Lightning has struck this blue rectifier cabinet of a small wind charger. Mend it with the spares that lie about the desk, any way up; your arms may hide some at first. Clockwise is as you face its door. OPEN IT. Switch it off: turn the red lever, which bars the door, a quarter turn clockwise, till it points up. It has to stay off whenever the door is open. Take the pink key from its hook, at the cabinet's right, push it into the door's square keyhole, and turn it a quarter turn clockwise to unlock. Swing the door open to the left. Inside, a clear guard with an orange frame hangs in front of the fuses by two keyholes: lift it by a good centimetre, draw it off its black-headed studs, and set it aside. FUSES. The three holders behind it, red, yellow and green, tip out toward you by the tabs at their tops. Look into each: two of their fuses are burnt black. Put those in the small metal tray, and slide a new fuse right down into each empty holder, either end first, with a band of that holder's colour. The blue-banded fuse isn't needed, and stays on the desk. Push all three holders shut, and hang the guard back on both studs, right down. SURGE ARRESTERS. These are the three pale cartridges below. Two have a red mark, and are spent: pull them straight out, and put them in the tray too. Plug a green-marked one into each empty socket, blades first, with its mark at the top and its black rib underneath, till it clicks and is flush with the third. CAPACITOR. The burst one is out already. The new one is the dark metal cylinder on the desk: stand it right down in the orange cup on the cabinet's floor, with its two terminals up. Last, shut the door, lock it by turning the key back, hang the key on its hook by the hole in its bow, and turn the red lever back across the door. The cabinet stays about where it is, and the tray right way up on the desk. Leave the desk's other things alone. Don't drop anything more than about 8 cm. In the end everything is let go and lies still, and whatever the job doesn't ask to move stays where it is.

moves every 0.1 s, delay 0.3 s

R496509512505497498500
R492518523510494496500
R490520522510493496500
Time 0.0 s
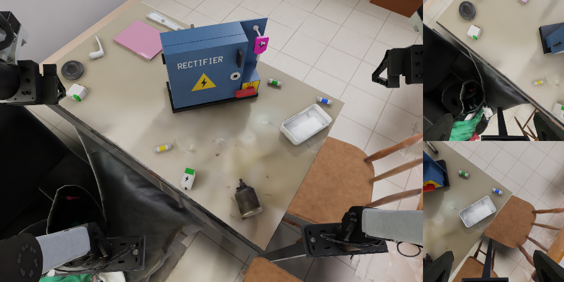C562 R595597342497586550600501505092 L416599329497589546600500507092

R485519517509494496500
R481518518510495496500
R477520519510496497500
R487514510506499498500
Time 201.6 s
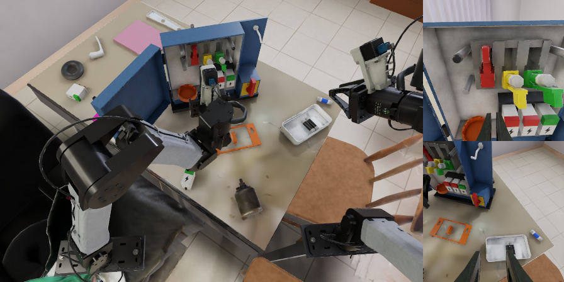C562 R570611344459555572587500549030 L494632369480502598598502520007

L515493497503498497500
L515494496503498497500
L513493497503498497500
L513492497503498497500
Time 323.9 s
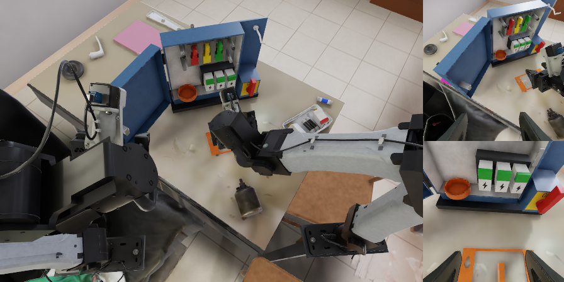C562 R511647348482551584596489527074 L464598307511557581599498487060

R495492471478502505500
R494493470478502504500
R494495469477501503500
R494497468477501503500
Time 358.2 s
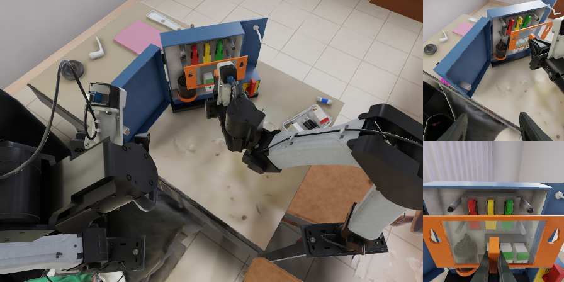C562 R503623363475500597597497525010 L464598307511557581599498487060

R495486505502500504491
R495485504502500504491
R495484504503500504491
R495484504503500504491
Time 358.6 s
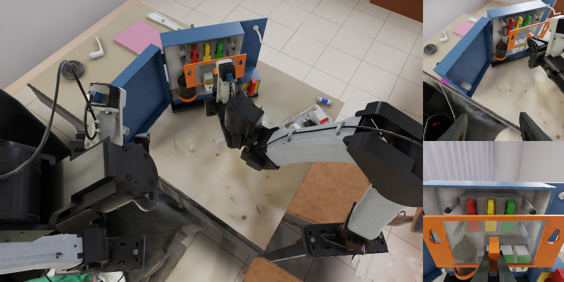C562 R503623365475500597597497525010 L464598307511557581599498487060

R497489503502500503491
R499494502
R500497501
R500497501
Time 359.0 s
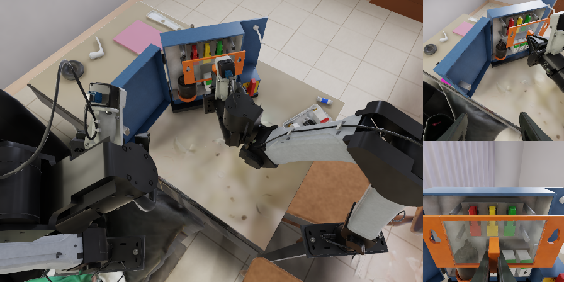C562 R502621366475498597597498525010 L464598307511557581599498487060

hold
hold
hold
hold
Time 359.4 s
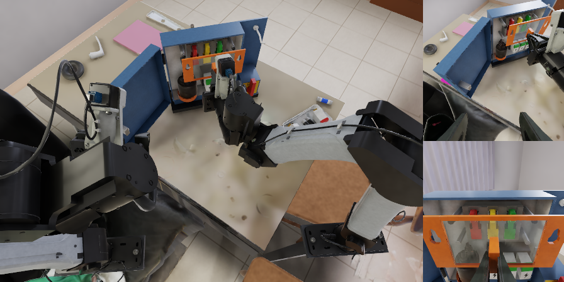C562 R502620366475497597597499525010 L464598307511557581599498487060

R499500505
R497501511
R497502509
R497503509
R496502507
R496502509
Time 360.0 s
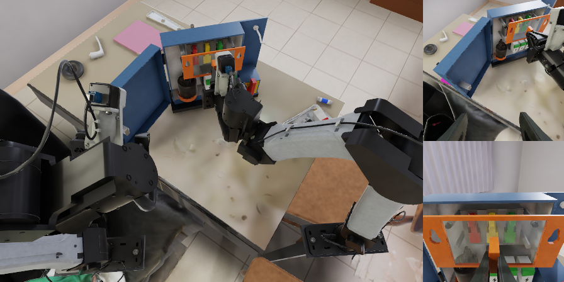C562 R502619368475496597597500525010 L464598307511557581599498487060

R497502506
R497503505
R497503506
R496504507
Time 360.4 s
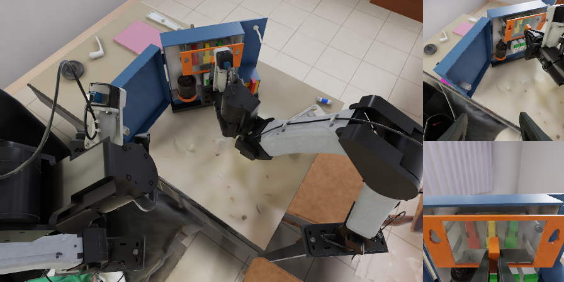C562 R501619371476496597597500524010 L464598307511557581599498487060

R497505507
R498505504
R499504502
R499503500
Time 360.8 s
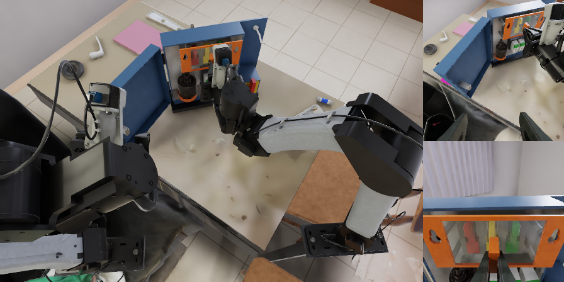C562 R500619373476496597597500525010 L464598307511557581599498487060

R499503500
R499504500
R499504500
R499503500
hold
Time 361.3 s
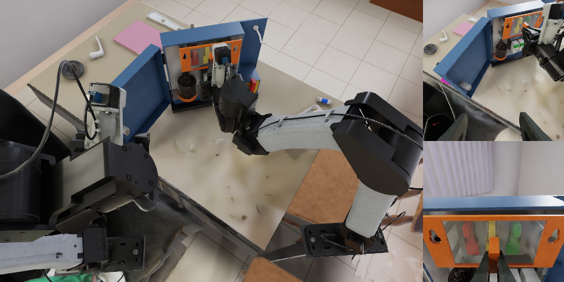C562 R500619374475496597597500525010 L464598307511557581599498487060

hold
hold
hold
R499500502
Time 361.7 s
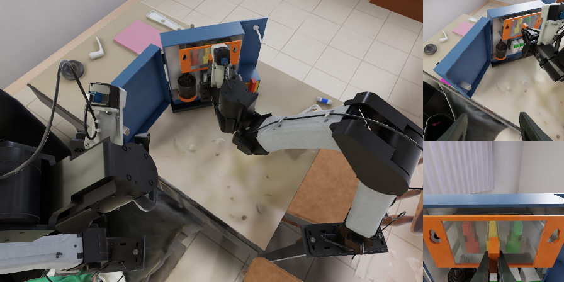C562 R500620374475497597597499525010 L464598307511557581599498487060

R498500505
R498500508
R499500509
R499500506
R499500502
hold
